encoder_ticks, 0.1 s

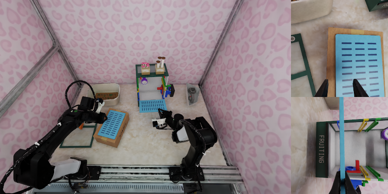R joints 11 101 20 74 -23 -89, 376 -162 112, 82 56 -11, 12 2 99, 6. L joints -12 70 54 -44 9 -2, 290 216 143, 44 -25 -86, -24 -96 15, 41. Camera -145 -62 880, 64 0 -77, 1 -100 0
2171,3193,2277,2890,1785,1030,6,1911,2841,2662,1547,2147,2023,41

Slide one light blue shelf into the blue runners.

2166,3209,2288,2901,1774,1032,0,1908,2842,2649,1561,2145,2020,41
